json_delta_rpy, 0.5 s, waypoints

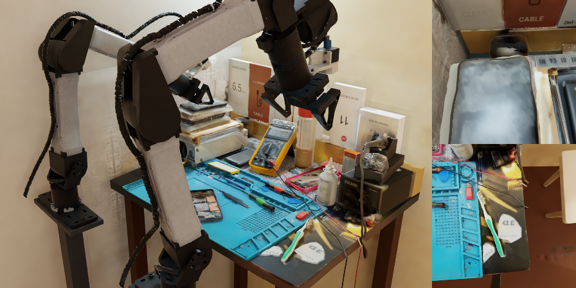R 277 -271 308, 47 0 -88, 0 -100 0, 93. L 477 280 186, 80 3 -60, 0 -100 -5, 87. Camera -397 -781 592, 61 70 -38, 75 -66 0

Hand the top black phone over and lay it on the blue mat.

{"left": {"position": {"x": 0.5, "y": 8.3, "z": -17.5}, "rotation": {"roll": 0.7, "pitch": 0.4, "yaw": 1.6}}}
